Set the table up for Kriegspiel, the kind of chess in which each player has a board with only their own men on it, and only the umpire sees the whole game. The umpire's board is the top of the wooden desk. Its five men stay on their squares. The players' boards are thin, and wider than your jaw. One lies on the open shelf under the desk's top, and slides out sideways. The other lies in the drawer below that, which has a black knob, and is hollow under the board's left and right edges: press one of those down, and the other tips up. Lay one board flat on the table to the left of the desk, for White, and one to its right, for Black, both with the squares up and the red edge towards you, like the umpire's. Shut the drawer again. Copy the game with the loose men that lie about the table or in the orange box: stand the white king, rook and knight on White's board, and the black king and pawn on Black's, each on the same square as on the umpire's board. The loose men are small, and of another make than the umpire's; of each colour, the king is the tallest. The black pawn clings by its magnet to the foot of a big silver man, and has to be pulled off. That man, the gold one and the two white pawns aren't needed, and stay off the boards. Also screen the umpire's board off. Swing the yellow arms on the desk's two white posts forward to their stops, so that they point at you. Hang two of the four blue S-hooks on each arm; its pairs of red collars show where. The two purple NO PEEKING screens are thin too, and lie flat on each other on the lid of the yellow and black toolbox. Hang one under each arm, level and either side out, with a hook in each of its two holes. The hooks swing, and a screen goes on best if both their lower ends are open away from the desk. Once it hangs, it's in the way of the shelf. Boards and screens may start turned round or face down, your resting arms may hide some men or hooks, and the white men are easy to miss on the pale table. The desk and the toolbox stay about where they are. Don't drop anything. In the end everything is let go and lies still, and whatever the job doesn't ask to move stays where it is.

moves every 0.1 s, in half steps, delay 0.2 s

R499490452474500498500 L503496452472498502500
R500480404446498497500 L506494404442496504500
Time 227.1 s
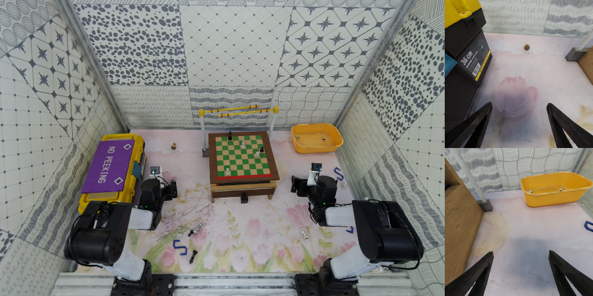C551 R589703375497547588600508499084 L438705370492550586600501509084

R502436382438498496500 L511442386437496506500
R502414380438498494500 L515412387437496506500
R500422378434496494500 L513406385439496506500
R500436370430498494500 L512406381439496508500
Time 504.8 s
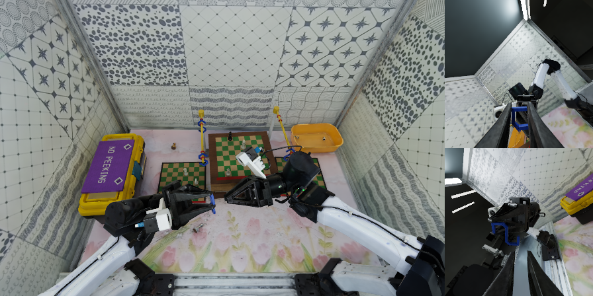C551 R503627311406496466475576560017 L495611304591460492523567430023

hold
hold
hold
hold
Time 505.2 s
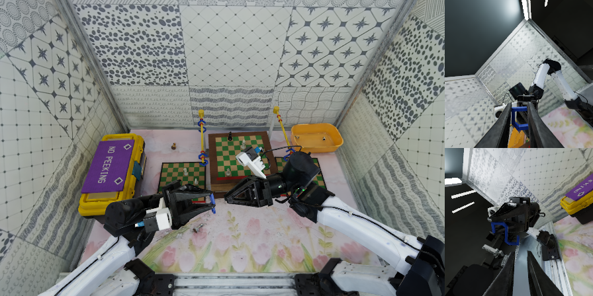C551 R503627311406496466475576560017 L495611304591460492523566429023

R482502499500504498500
R464502500498508496500
R455496487500504498500
R453486481504500502500
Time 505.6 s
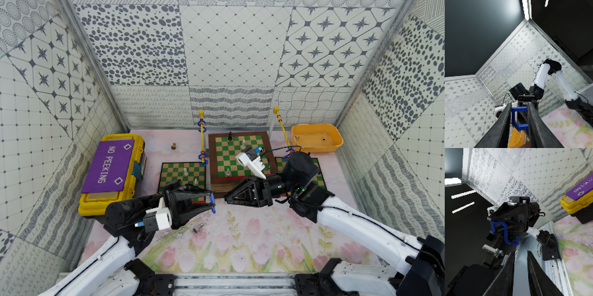C551 R503627311406496466475576560017 L495611304591459492524566429023

R464484494506502502500
R478486505506504502500
R485490513504506502500
R487492511504506502500
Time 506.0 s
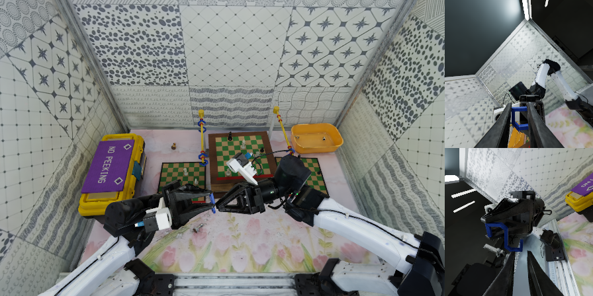C551 R498627306407497464475577559017 L495611304591459492524566429023

R487492511504504502500
R487492509
R490492507
R494494504
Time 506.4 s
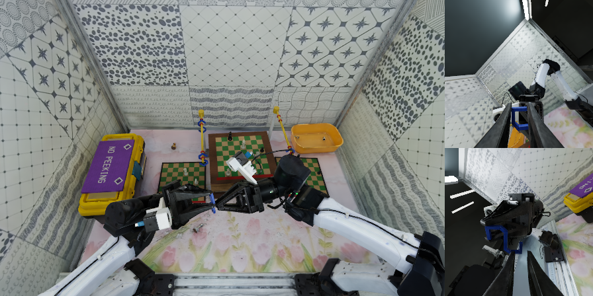C551 R497627307406497465476577559017 L495611304591460493524566429023

hold
hold
hold
hold
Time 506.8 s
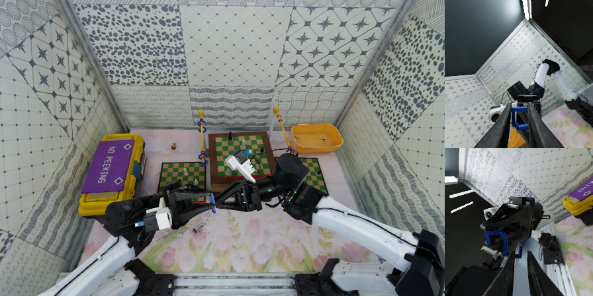C551 R496626308406497466476576561017 L495611304591460493523566429023

R492502501
R484502501500502500500
R480500497
R483498491500500502500
R488494493
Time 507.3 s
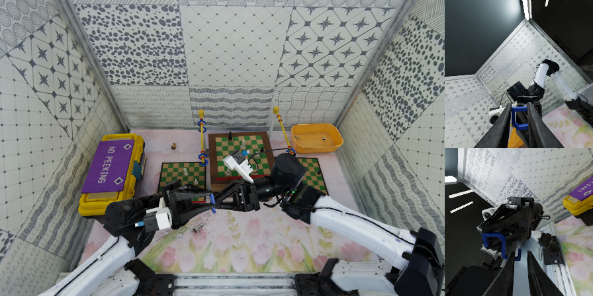C551 R495626308406497466476576560017 L495611304591460493523566429023

R494496500
R498496500
R500496500
R502494498
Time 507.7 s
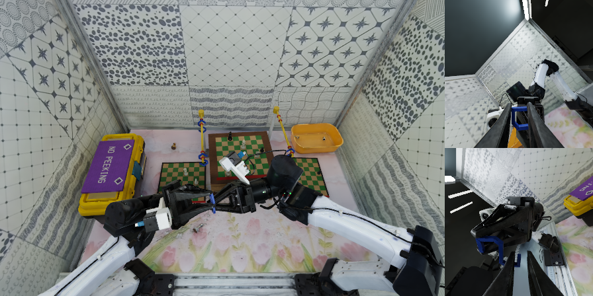C551 R493627307406497466476576560017 L495611304591460492523566429023

R502494498
R500496498
R500496498
hold
hold
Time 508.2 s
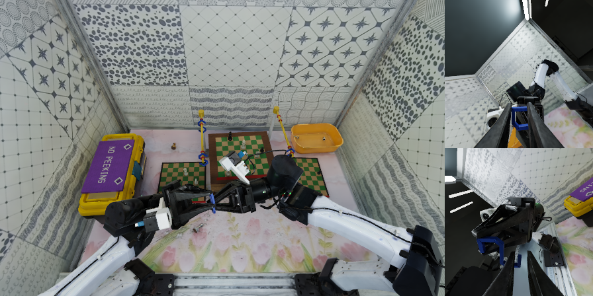C551 R493626307406497466475575561017 L495611304591460492523566429023

R502500500500500498483
R502502500500500498483
R502502500500500498494
hold
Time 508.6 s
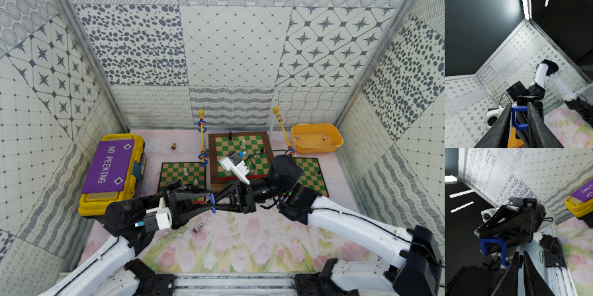C551 R493626307406496466475576561005 L495611304591460492523566429023

hold
hold
hold
hold
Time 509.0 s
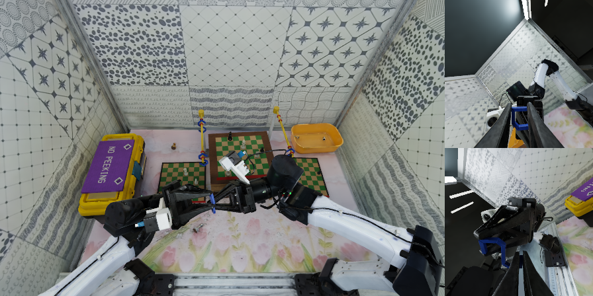C551 R493626307406497466475576560004 L495611304591460492523567429023

hold
hold
L500500500498500500514
L500498500498500500513
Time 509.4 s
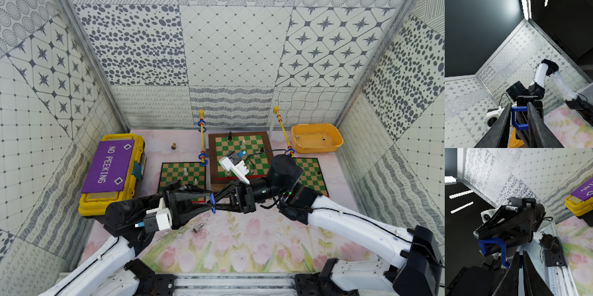C551 R493626307406497466476576560004 L495611304591460492523567429023

L500500502498500500512
hold
R500496498
R500496498
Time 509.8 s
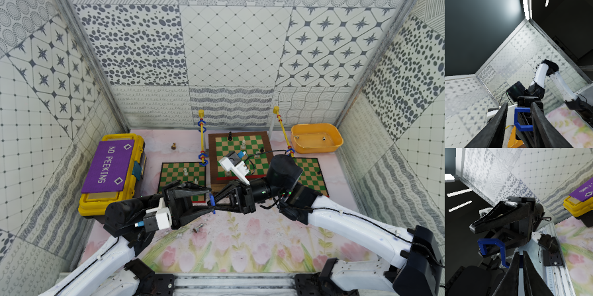C551 R493627307406498466476575562004 L495611304591459493523566428035

R500496500 L475502484508504499500
L450506471512510499500
L447518489506504500500
L456526503502502504500
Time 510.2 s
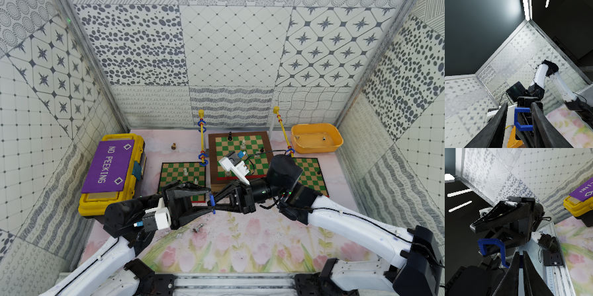C551 R493627307406498466476575561004 L494611304591459493524565428035

L478520499
L492518495500506506500
L499510486502508504500
L501510490502504504500
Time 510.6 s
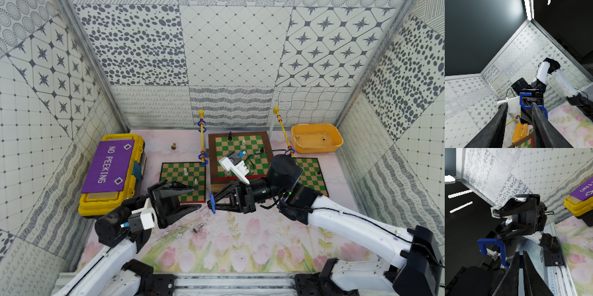C551 R493626307406497466476576561004 L487613306591458495527566430035

R516498501 L501510492
R534498504500496500496 L502510496
R552496535502508502496 L486524529477488509500
R564498566502518500496 L468536558455474509500
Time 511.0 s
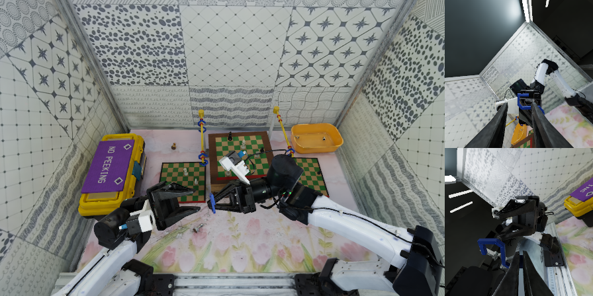C551 R493626307406497466476575561004 L486613304590458493526567430035

R576498601502530500496 L442552590437456510500
R583498618502536500496 L425556599431446506500
R590500630502542500496 L413564609428442503500
R592498634502544500496 L407574612424442501500
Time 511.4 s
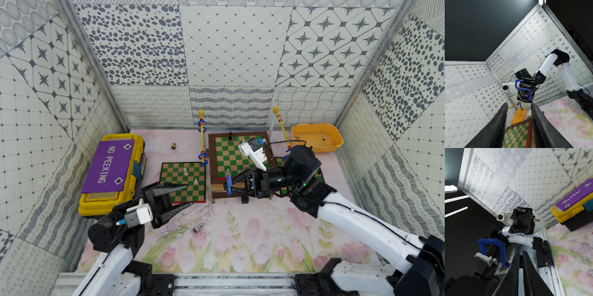C551 R504623321402496480483574566004 L480617311591462515536557426035

R592498632504542500496 L395580609424442497500
R589496636504542500496 L389580599428442495500
R591496642504544502496 L380574586434442496500
R595496646506546502496 L373566576440442496500
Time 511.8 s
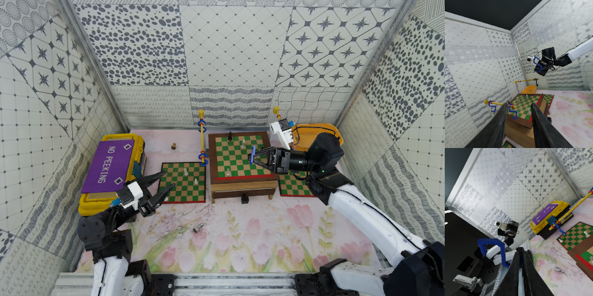C551 R521623345400495507502572569004 L464627328578475557563530428035

R599500647508548503496 L365564567442442498500
R601500651510552505496 L360570563440442496500
R603512651510554505496 L354570555440442498500
R605520651510556507496 L353570547442442502500
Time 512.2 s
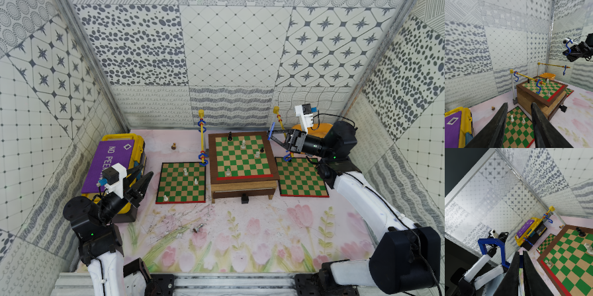C551 R538623368405494532519571568004 L443637341554496584584505447035

R606534651511558509496 L351566537439444506500
R607542649513560509496 L350564528439446508500
R603552643513562511496 L346562520435448510500
R601556639515564511496 L345566514431448508500
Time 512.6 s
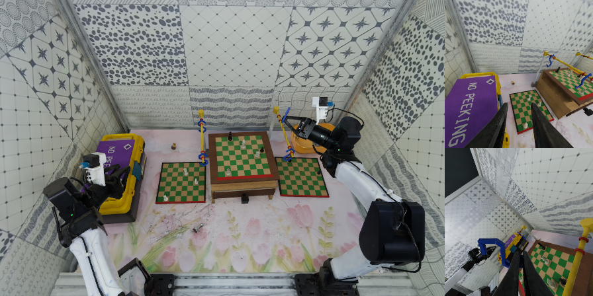C551 R554629391418491556535569563004 L419647350526524593596487476035

R577554617515560511496 L351558508433452510500
R558550600517558511496 L357556505433454512500
R522542564516544507496 L381548504441462510500
R492536538514532505496 L403540506449468509500
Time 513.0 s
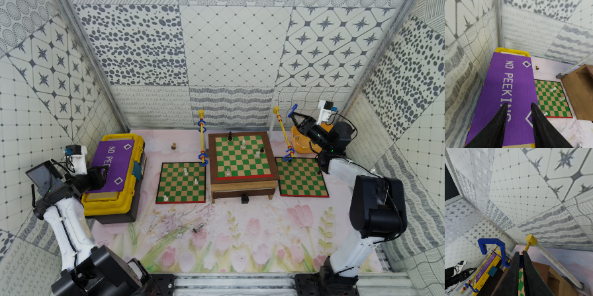C551 R568642410438487577549570552004 L396658355503556583598483508035

R473530512510518503496 L437520510465480508500
R472536502504512500496 L459502515479488509500
R480548499498508500496 L481490513492496507500
R480556499494506498496 L491486511497498508500
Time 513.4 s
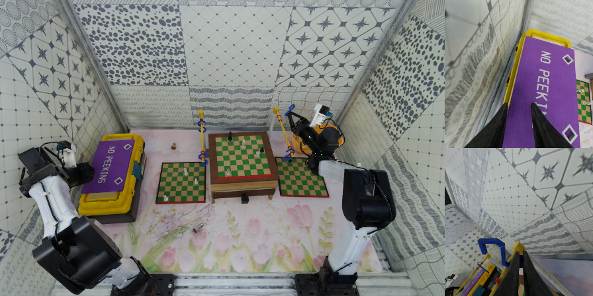C551 R566646415449480584553569549004 L381665356491575566596488527035

R484552501494504498496 L493486508500500506500
R490542505494504498496 L493484510
R496534506496504498496 L493484510504502506500
R500530506496504498496 L493482512504502506500
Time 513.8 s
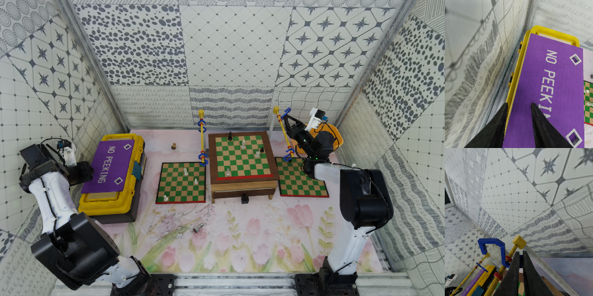C551 R563649414450480584554569548004 L380666357489577562595490529035

R498532506496502496496 L493486512504502504500
R498534506494502496496 L495488510
R498532506494502498496 L498496506
R498522502
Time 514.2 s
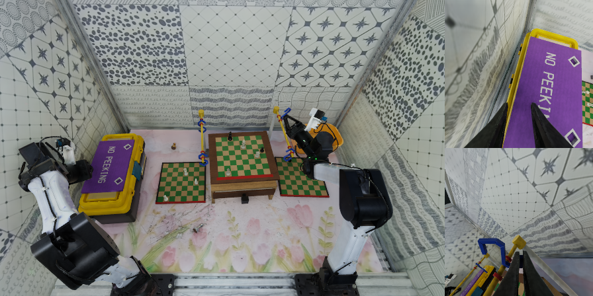C551 R563650415451480585554569548004 L380664357488577563595491529035

R498508502
hold
hold
hold
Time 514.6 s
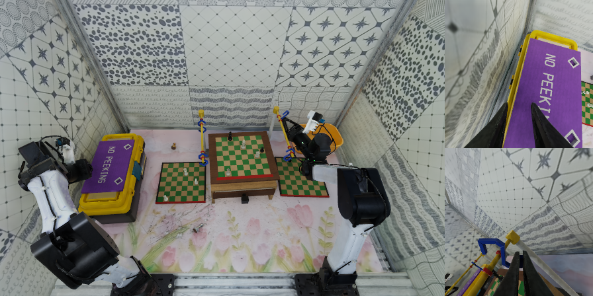C551 R563653415451482585555569546004 L380664358488577563595491529035

R496498498
R490500495502502500496
R486504493
R485508491
